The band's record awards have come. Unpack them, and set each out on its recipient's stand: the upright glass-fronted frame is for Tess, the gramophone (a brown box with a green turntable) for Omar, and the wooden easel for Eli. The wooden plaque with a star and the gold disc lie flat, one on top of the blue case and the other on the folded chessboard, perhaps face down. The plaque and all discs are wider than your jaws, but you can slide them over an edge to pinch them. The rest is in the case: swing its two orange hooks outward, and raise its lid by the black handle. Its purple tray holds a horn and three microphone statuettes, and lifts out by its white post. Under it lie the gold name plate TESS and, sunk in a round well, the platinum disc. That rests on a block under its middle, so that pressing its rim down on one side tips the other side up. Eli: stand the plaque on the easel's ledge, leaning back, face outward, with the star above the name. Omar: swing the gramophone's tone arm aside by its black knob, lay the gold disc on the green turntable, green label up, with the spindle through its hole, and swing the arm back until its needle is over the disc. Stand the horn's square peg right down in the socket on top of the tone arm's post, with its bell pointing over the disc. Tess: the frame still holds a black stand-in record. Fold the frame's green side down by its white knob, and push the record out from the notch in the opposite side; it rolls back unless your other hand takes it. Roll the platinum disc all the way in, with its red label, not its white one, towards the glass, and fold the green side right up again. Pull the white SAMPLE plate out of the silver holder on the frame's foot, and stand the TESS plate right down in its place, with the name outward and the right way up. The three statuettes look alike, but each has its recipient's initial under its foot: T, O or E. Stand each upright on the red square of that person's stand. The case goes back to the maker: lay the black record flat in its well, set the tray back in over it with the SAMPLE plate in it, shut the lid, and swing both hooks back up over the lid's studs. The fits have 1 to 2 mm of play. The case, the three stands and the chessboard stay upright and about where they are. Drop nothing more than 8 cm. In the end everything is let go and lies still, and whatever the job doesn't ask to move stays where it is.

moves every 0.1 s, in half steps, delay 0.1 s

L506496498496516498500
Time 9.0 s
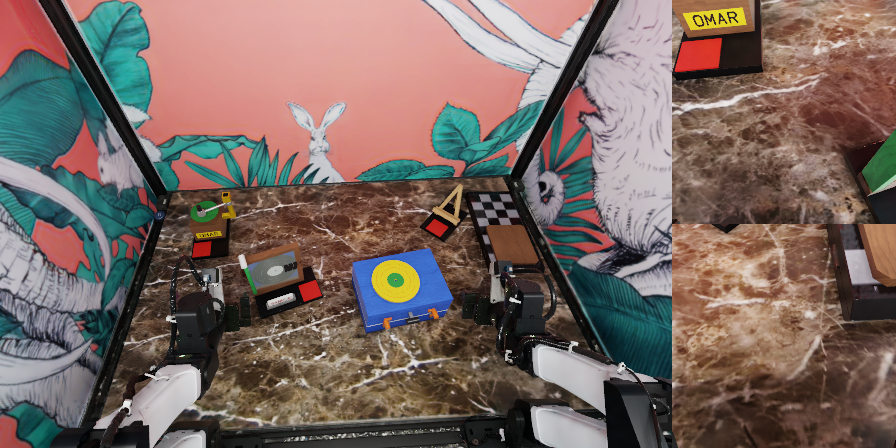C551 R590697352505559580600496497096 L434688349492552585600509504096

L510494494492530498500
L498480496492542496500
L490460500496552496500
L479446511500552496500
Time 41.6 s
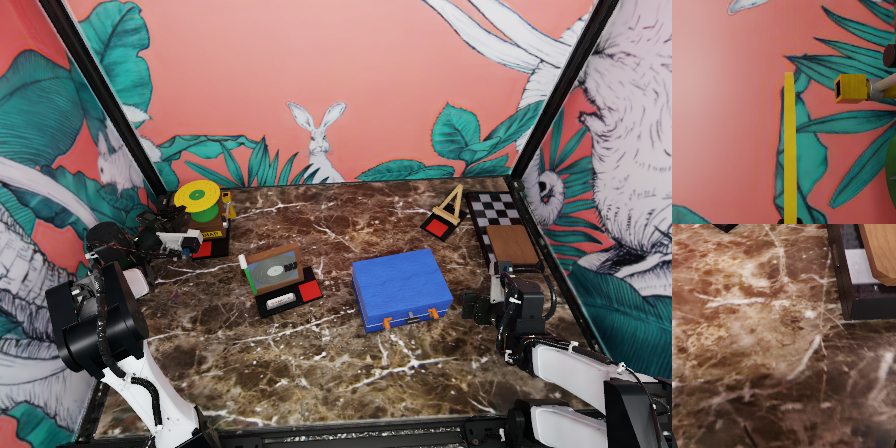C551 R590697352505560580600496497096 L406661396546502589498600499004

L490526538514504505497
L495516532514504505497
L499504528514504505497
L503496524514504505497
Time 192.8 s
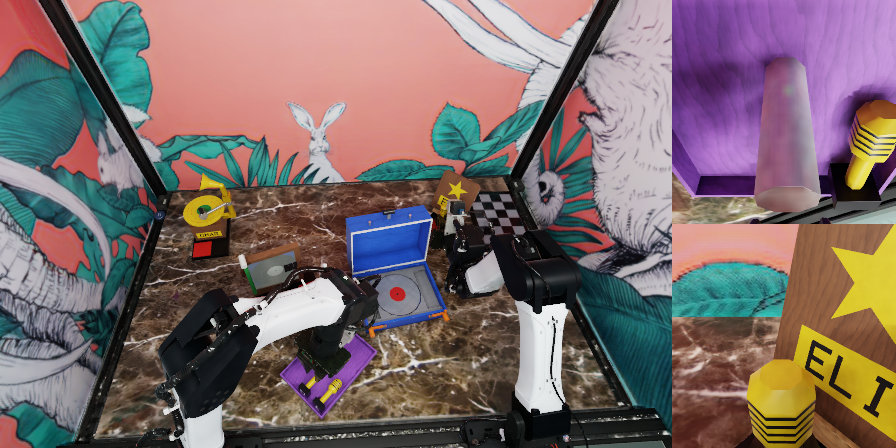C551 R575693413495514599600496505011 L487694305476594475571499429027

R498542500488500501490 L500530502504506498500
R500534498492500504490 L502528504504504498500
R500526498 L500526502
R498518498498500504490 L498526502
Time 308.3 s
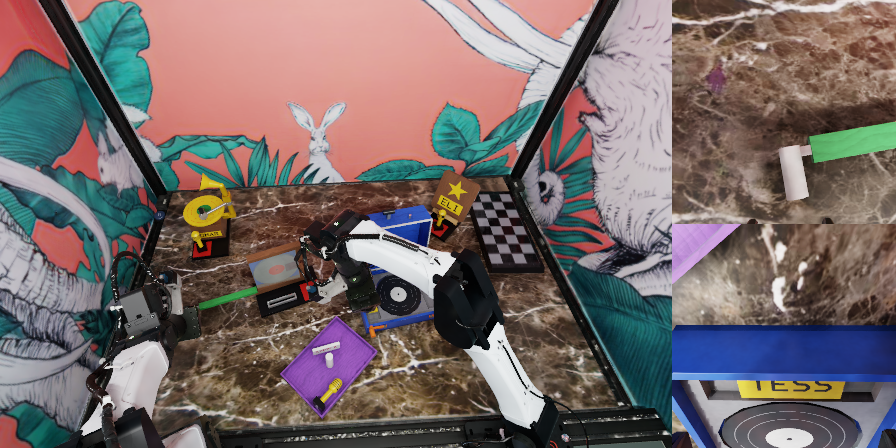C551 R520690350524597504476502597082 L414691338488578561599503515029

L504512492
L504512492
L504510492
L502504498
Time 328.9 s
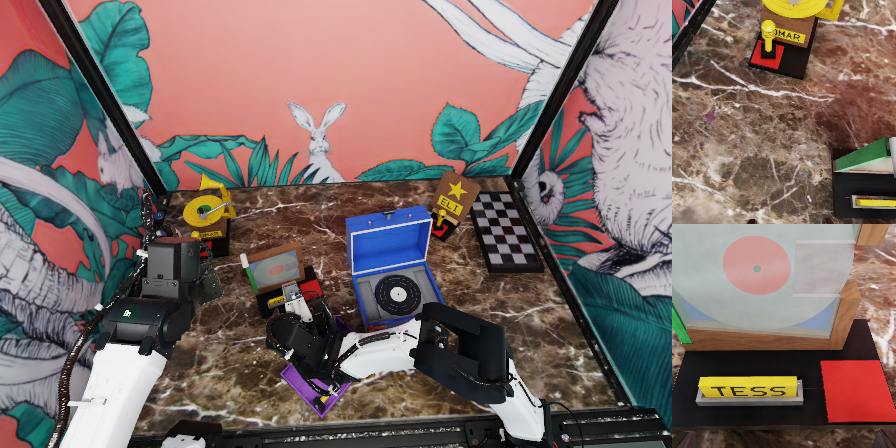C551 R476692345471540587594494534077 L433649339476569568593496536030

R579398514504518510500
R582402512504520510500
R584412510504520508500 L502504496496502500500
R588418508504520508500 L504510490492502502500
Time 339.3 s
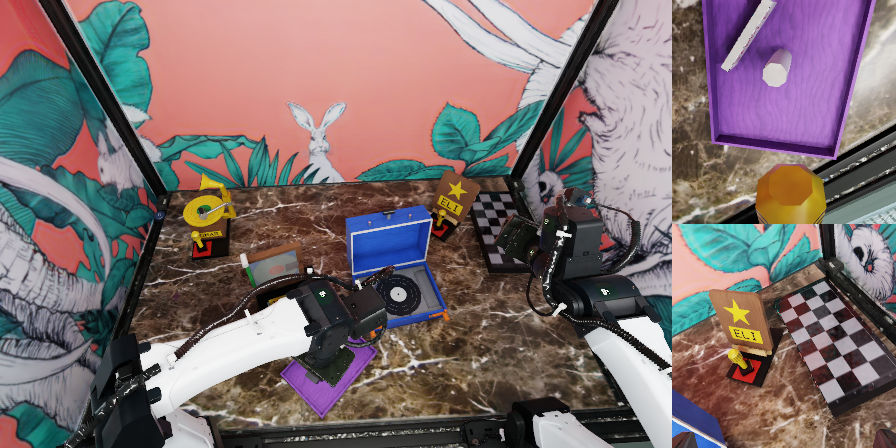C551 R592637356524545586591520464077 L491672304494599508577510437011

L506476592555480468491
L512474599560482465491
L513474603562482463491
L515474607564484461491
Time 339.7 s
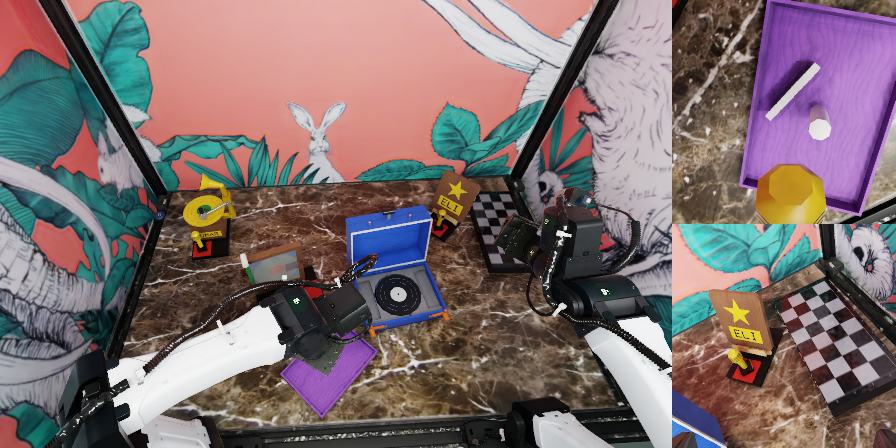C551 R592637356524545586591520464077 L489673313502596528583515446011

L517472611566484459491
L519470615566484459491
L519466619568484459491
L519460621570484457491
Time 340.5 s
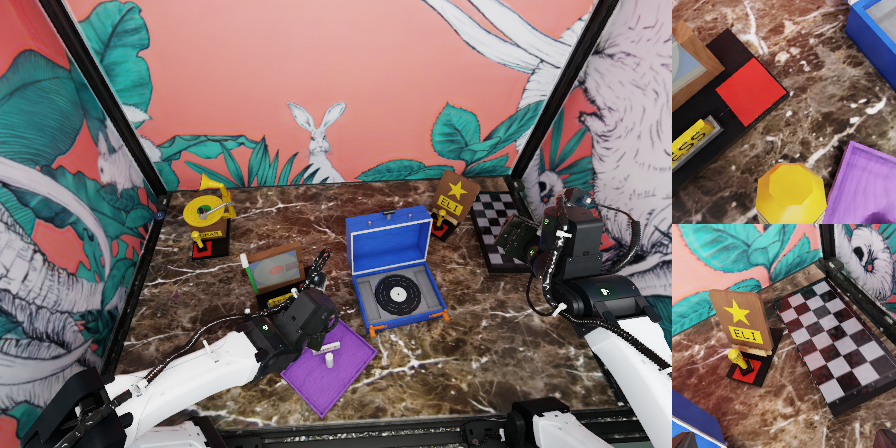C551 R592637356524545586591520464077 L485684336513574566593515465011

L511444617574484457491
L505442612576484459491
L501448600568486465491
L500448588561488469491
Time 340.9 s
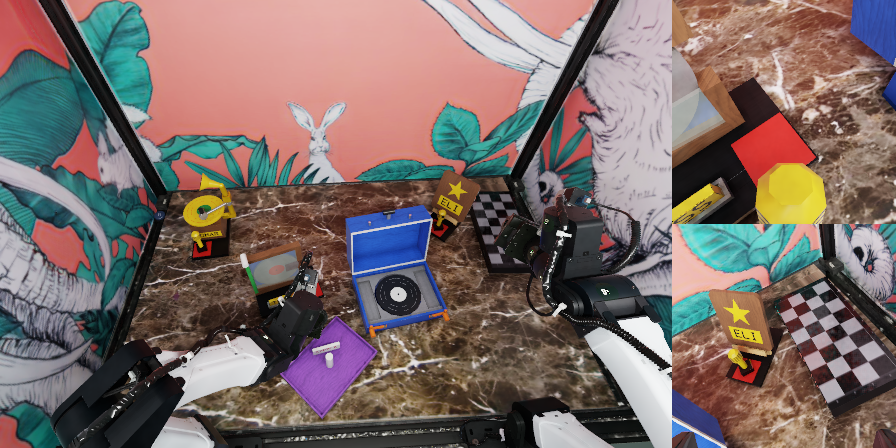C551 R592637356524545586591520464077 L484691348514558580596512474011

L505432570553490472491
L505430562549490474491
L504432554545492476491
L498444548539492480491
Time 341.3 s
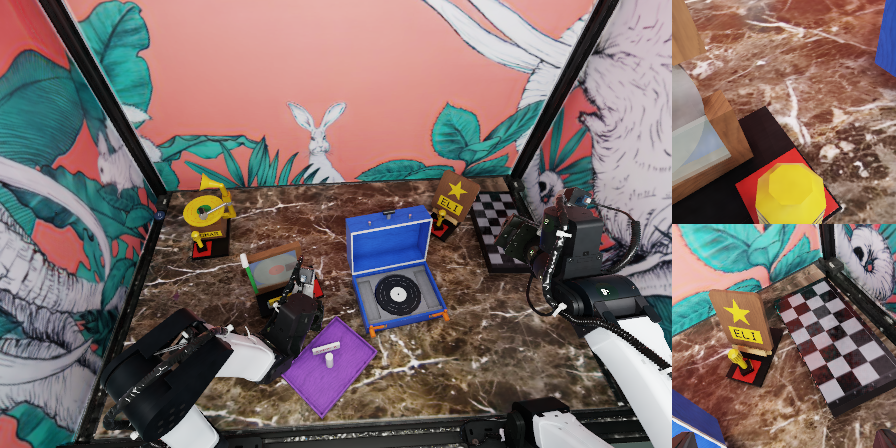C551 R592637356524545586591520464077 L483695355515546588597510479011

L494448544535492482491
L498442542535492482491
L500440538533492481491
L503444530529494483491
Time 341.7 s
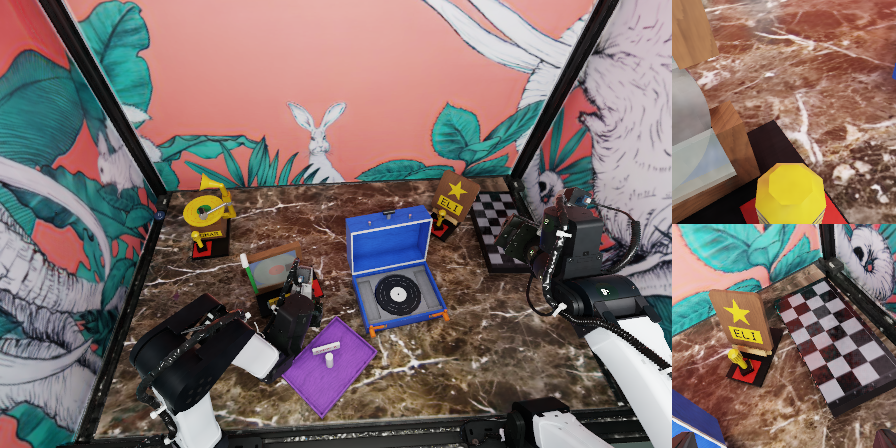C551 R592637356524545586591520464077 L482697359514541590598508482011

L505448524525496485491
L505454520521498487491
L505458518519498489491
L505458516519498489491
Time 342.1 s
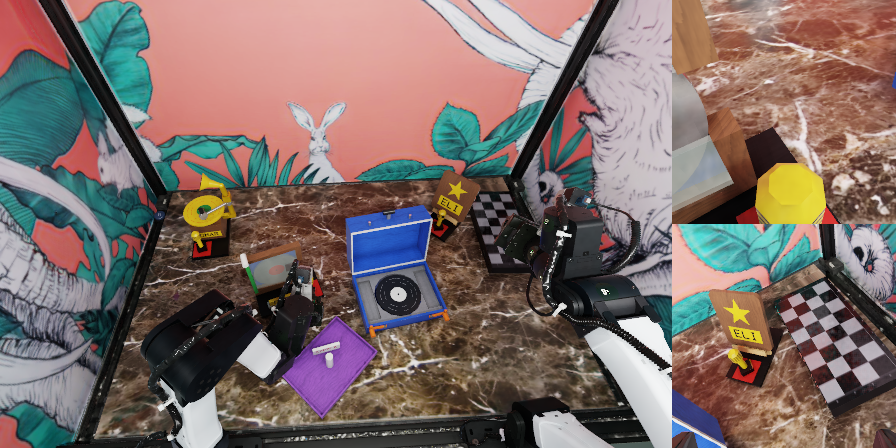C551 R592637356524545586591520464077 L483697360514538591598507482011

L503458516519498489491
L503458516516498491491
L503458514516498491491
L503458514516498491491
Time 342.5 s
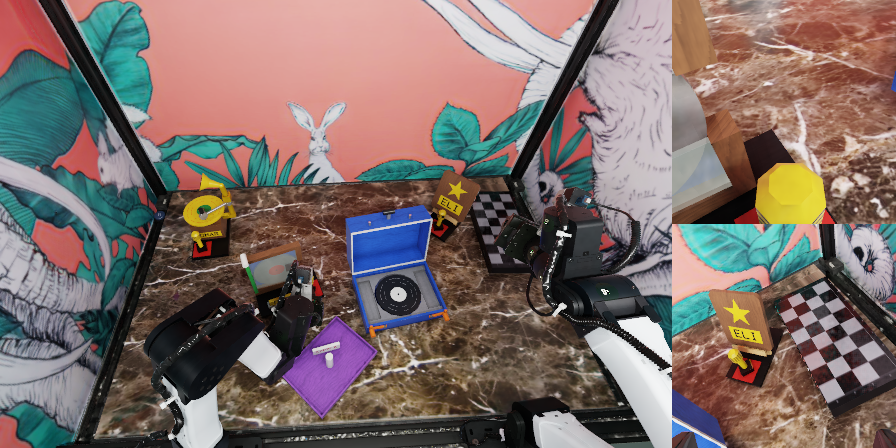C551 R592637356524545586591520464077 L483697360514537592598507482011

L503458514516498491491
L503458514516498491491
L501462514514498491491
L502468510512498493491
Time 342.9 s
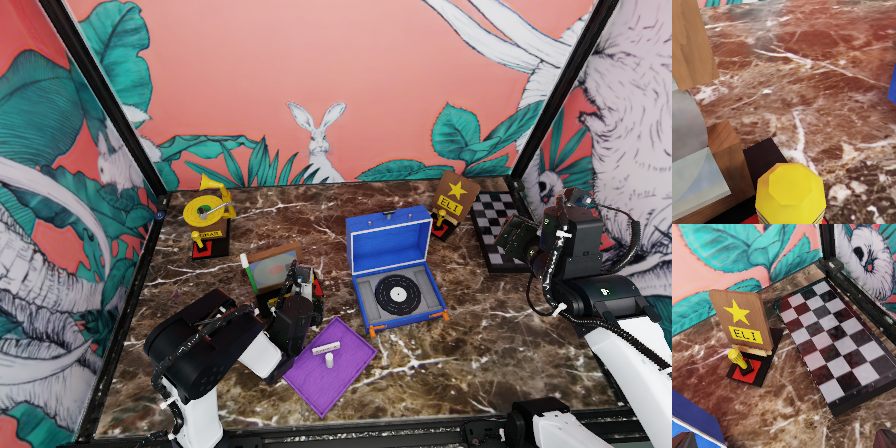C551 R592637356524545586591520464077 L483695360515535593598506482011

L500478508508498494491
L500484504
L500490502
L500494502
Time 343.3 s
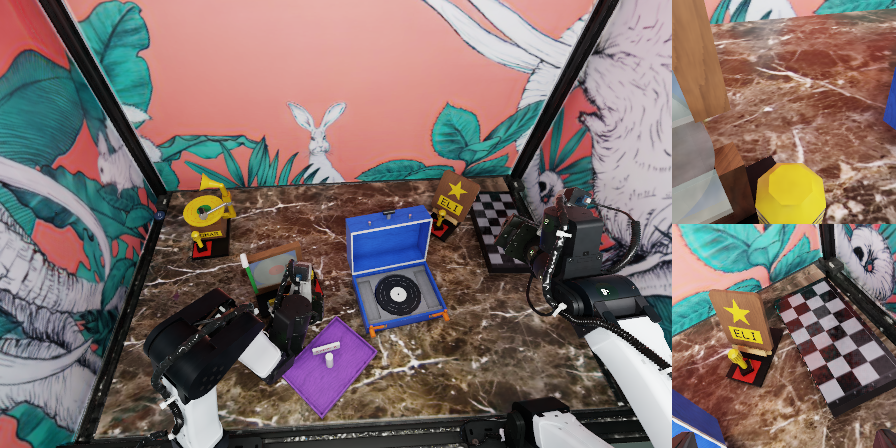C551 R592637356524545586591520464077 L483693362515531594598504483011

L500496502
hold
hold
hold
hold
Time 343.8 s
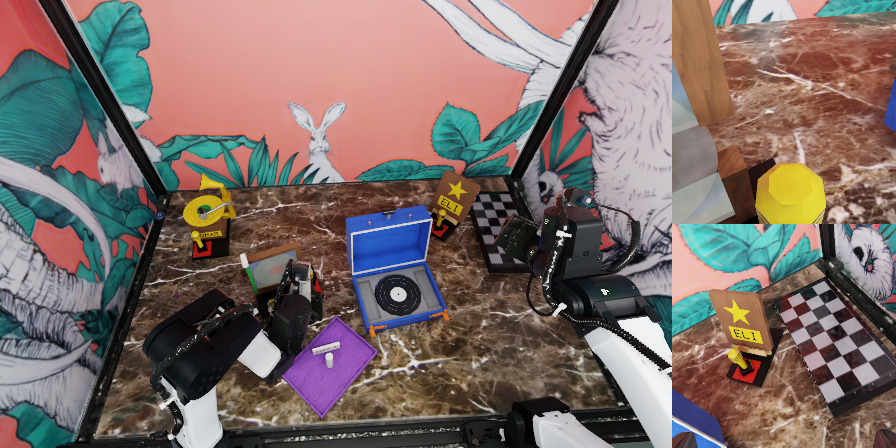C551 R592637356524545586591520464077 L483692362515530594599504483011

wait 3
L506510502496502500491
L510518506494502500491
L510520506494502500491
L508528502494502500491
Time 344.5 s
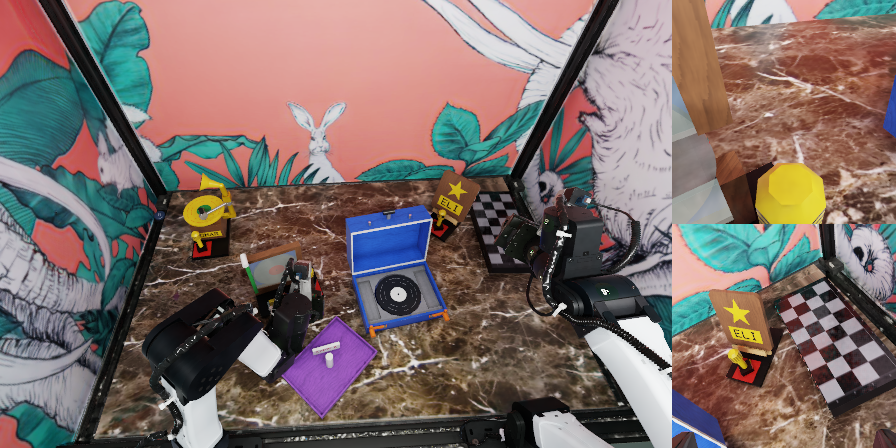C551 R592637356524545586591520464077 L484691363515529594599503484011

L504540498494502500491
L502542496494502500491
L502534496
L500526494496502500491
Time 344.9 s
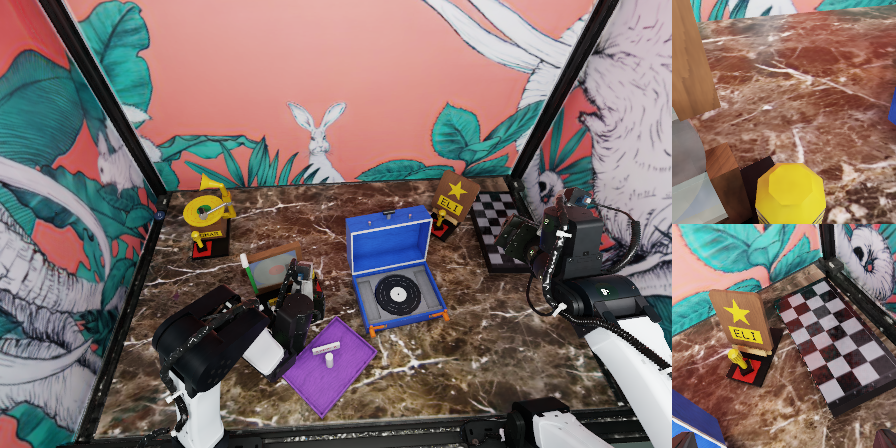C551 R592637356524545586591520464077 L484695363514531594599504484011

L498526492
L498528492
L498528492494502502491
L498526492494502502491
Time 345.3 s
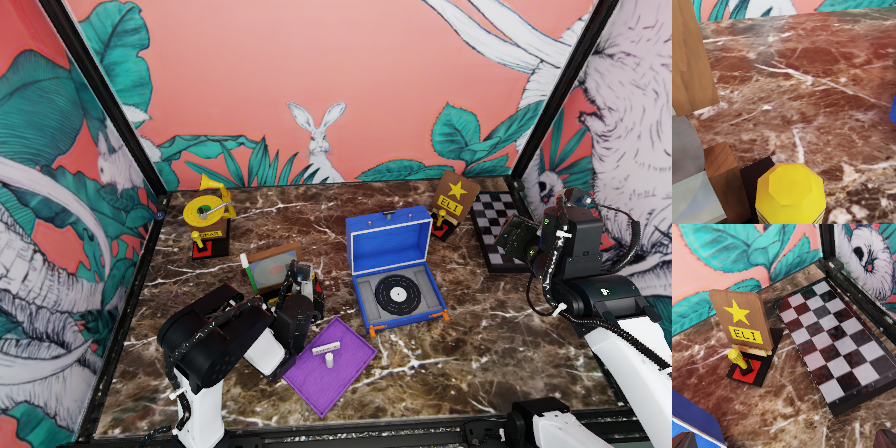C551 R592637356524545586591520464077 L484695363514530594599504484011

L498524492494502502491
L498524492494502502491
L498524492494502502491
L498522492
L498516492
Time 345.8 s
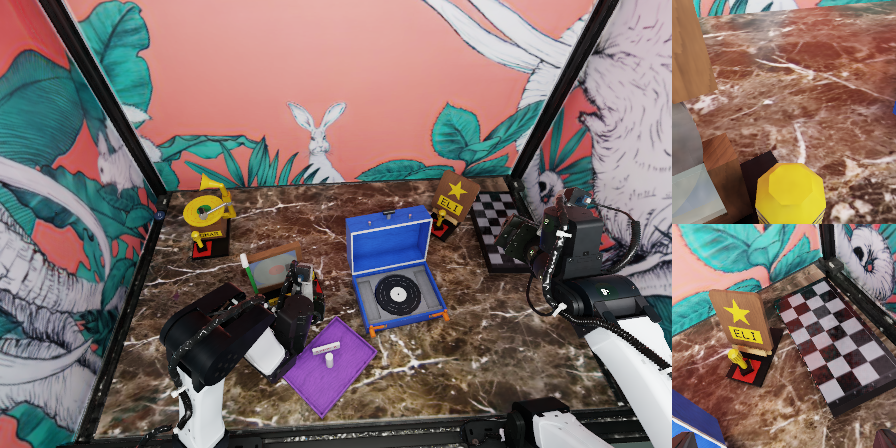C551 R592637356524545586591520464077 L484697363514532594599505484011

L500508494
L500508496
L500508496
L500508498
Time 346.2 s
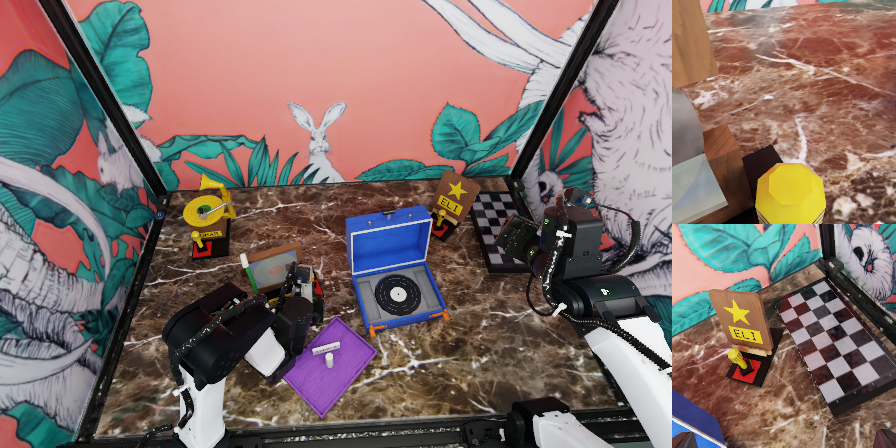C551 R592637356524545586591520464077 L483697362514532594599504484011

L500508496
L500508496
L498508498
L500506498
L500506498
L500506498
L498506498
L500506498498500502526
L500506498498500502526
L498506498498500502520
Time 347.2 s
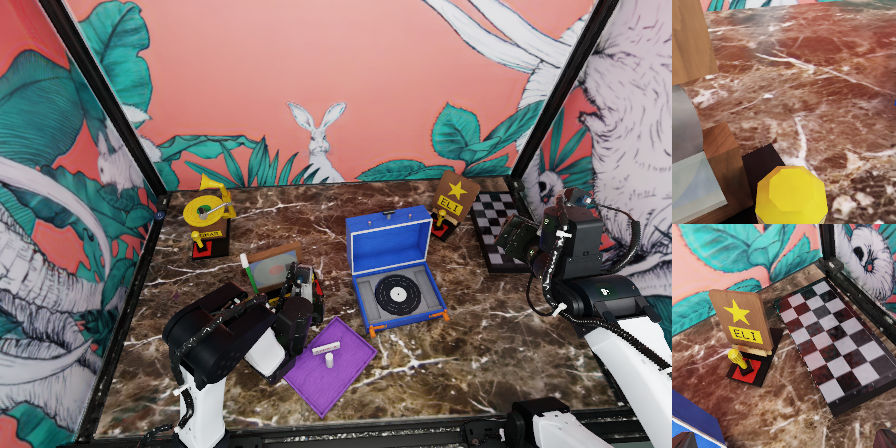C551 R592637356524545586591520464077 L483698362514533593599504483025

L500496500
L502490502
L502490504
L497484486502498500500
L494482466498498502500
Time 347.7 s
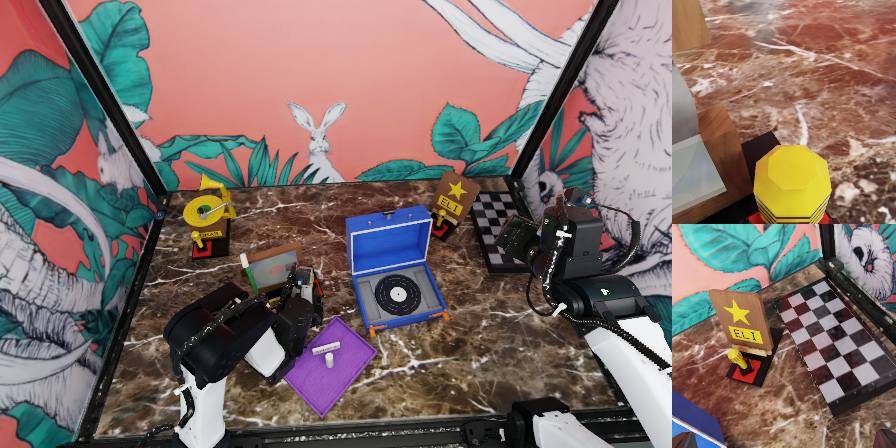C551 R592637356524545586591520464077 L483700361514535593598505483035

L490474455
L492462460
L488470465500496502500
L482482463496494506500
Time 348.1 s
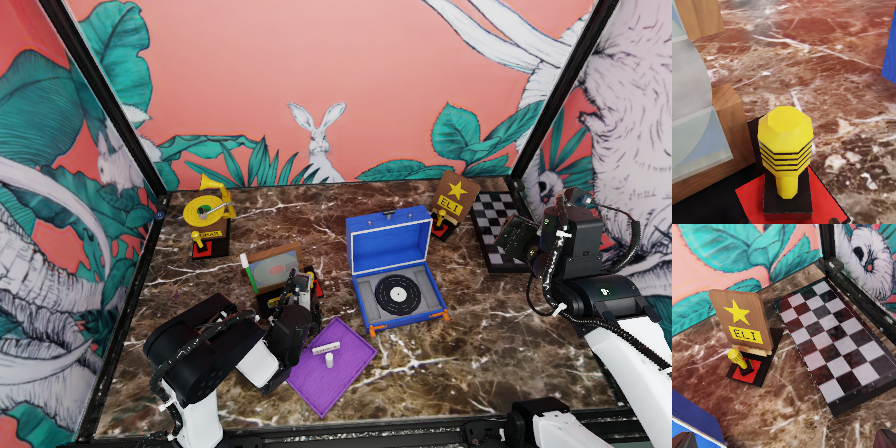C551 R592637356524545586591520464077 L482697355515536592598505481035

L486490465490492510500
L490492465484490509500
L492488460475488511507
L488486451471484513507
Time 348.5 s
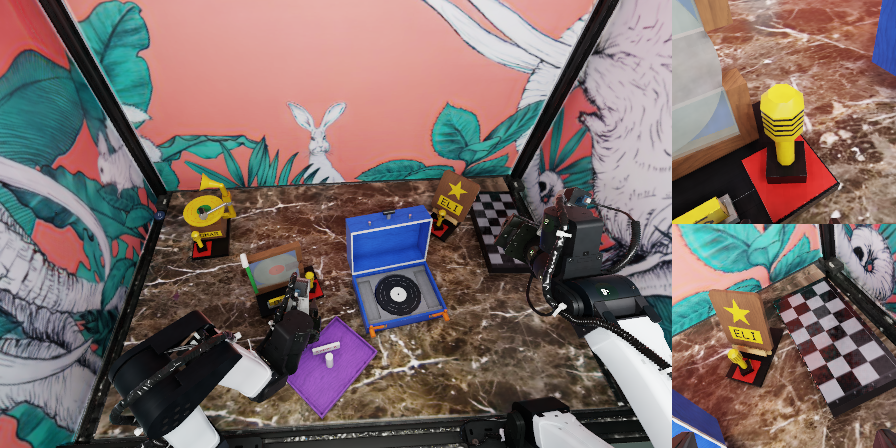C551 R592637356524545586591520464077 L482695349514542590598507482036

L493470444469484511500
L489466435465482512500
L489466431463482510500
L489464429463480510500
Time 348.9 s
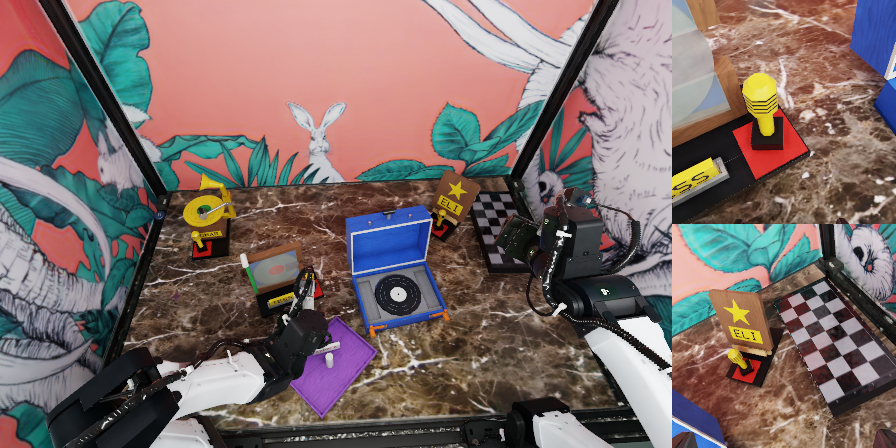C551 R592637356524545586591520464077 L485687341511553584599505484041

L489474423461480510500
L492480418459480510500
L496490416460480508500
L502498414458480506500
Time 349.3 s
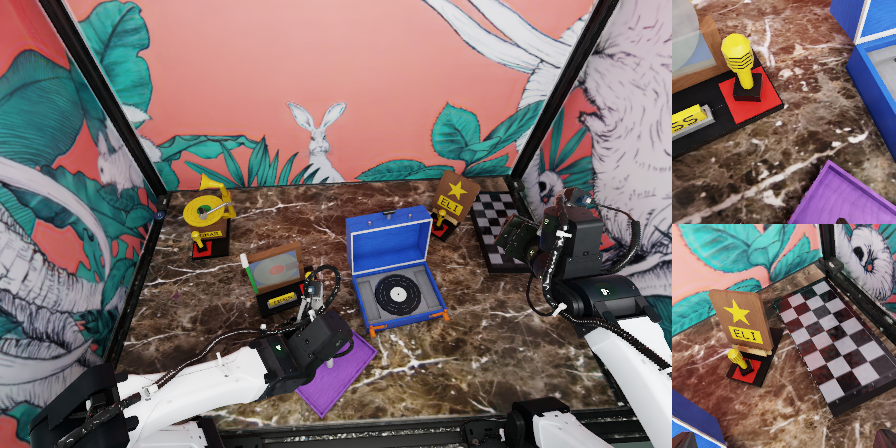C551 R592637356524545586591520464077 L490682330508567573599502487041

L508512416458482504500
L512518420460482504500
L503514440470486503500
L504508450476488503500
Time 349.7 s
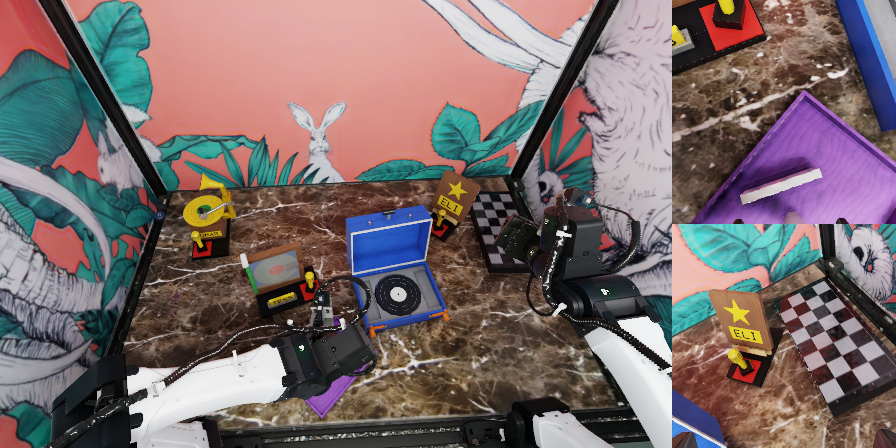C551 R592637356524545586591520464077 L495682319504580559600500493041

L506506458480490501500
L512504460482492501500
L514502465484494501500
L505496476488494501500
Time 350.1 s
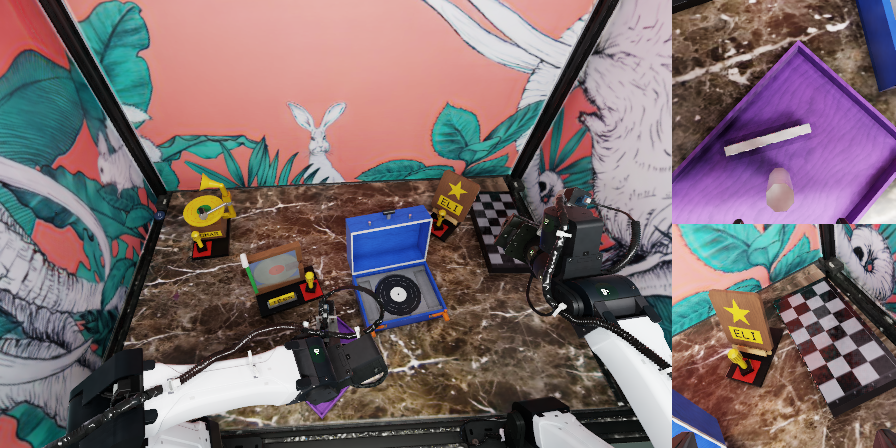C551 R592637356524545586591520464077 L497685312502586551600499497041

L498498490494496504500
L492502500498496504500
L488506503500496506500
L488508505500496506500
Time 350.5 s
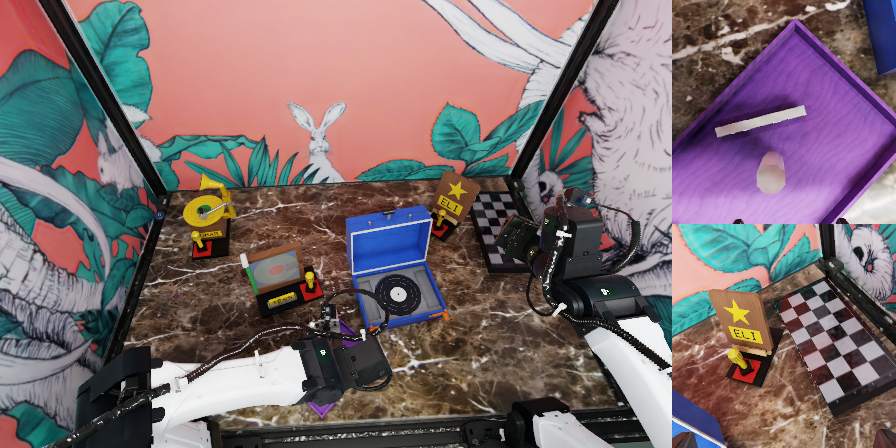C551 R592637356524545586591520464077 L498686310502588547600499499041

L486510507500496508500
L484512509502496508500
L484508507502498506500
L486504503502498506500
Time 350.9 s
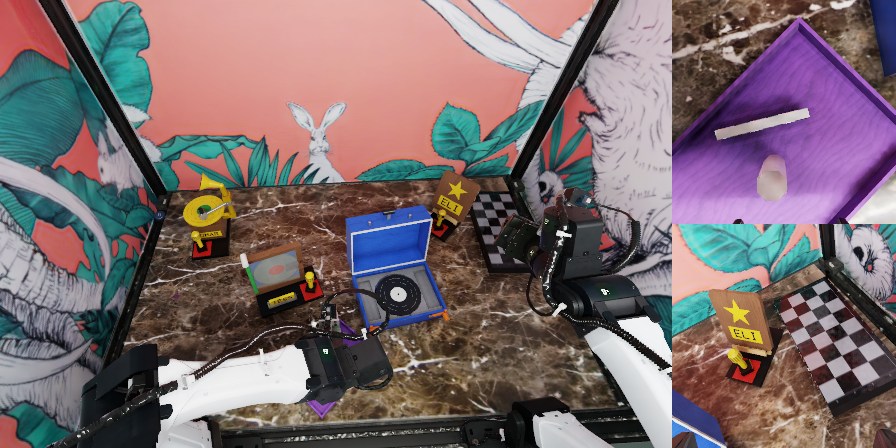C551 R592637356524545586591520464077 L498687311500588547600500500041

L486500503502498506500
L488500503
L488500503502498506500
L488500503502498506500
L488498503
L488498503
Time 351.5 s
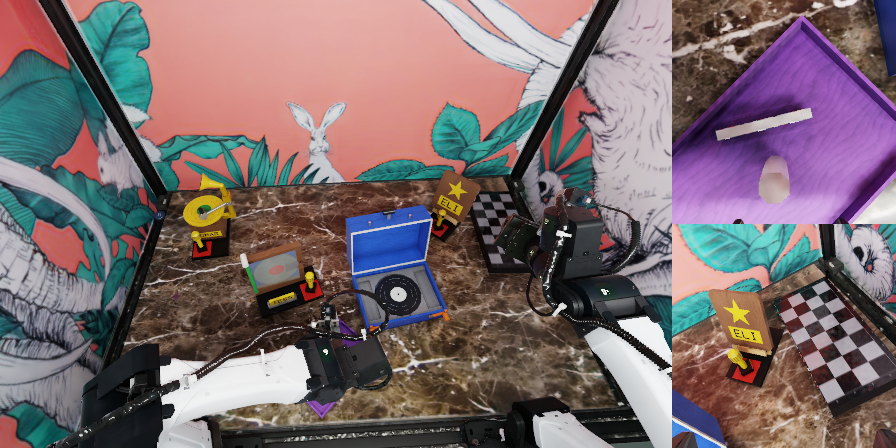C551 R592637356524545586591520464077 L497688311500588547600500500041

L490498504
L494498504
L496498504
hold
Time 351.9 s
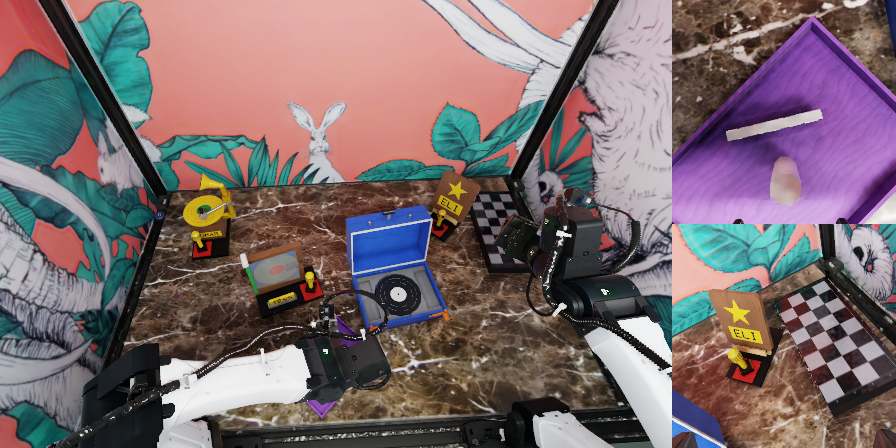C551 R592637356524545586591520464077 L496688311498588547600502500041

hold
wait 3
L506514506500502498500
L509526512500504496500
L509526512
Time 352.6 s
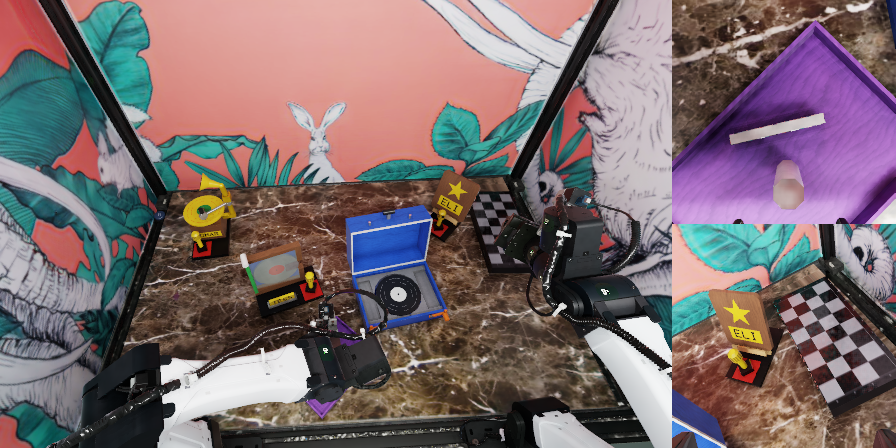C551 R592637356524545586591520464077 L496688312497588548600502501041

L508530510
L510526508
L508528506
L506526504
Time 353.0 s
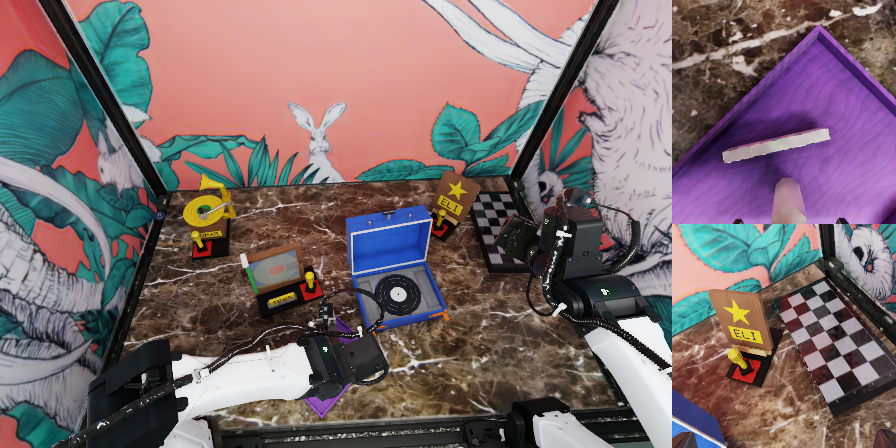C551 R592637356524545586591520464077 L496692314497588548600502502041

L506524504498504498500
L506522504
L508518500
L504516498
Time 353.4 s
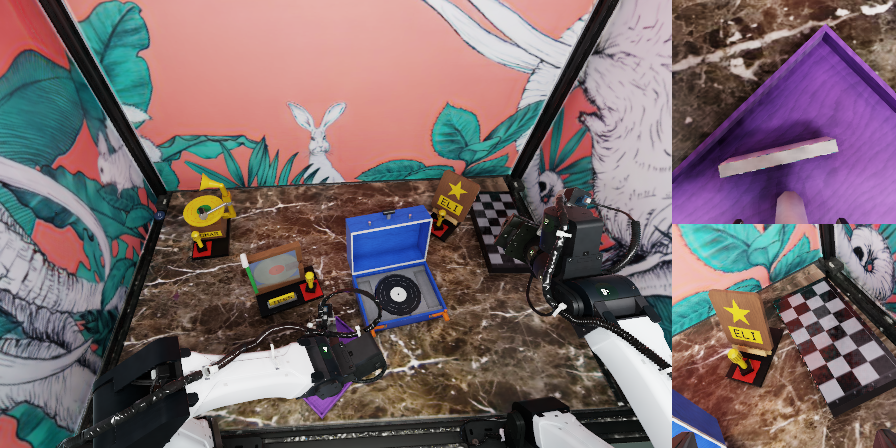C551 R592637356524545586591520464077 L495695315497587548600502502041

L502516496498502500500
L502514496
L502512496
L504508496
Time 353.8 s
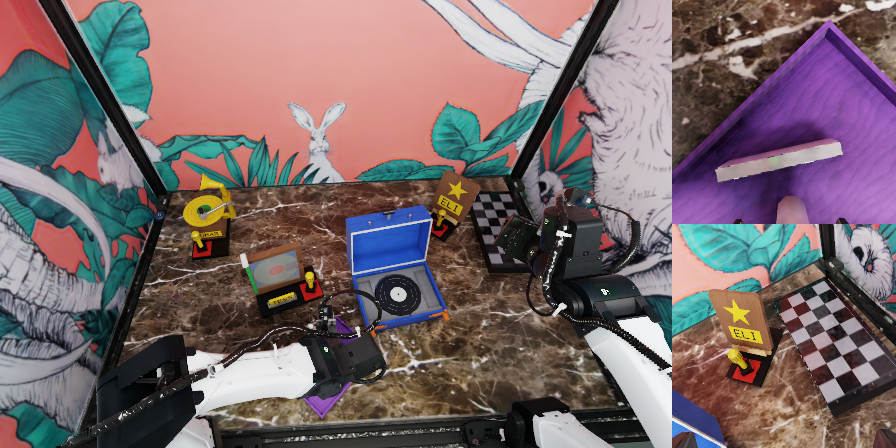C551 R592637356524545586591520464077 L495696315497588548600503502041

L504506496
L504506496
L502506496
L502504496
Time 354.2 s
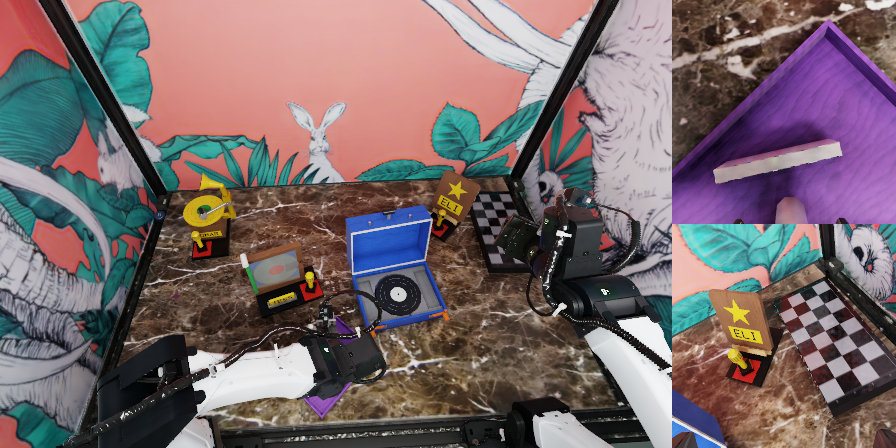C551 R592637356524545586591520464077 L495697315497588548600502502041

L502502496
L504502498
L502502498
L502502496
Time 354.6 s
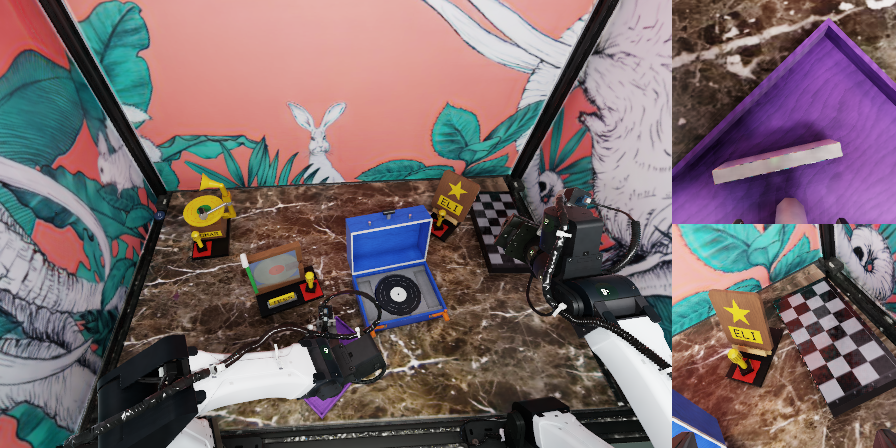C551 R592637356524545586591520464077 L495697315497588548600502502041

hold
hold
hold
L500500500500502500460
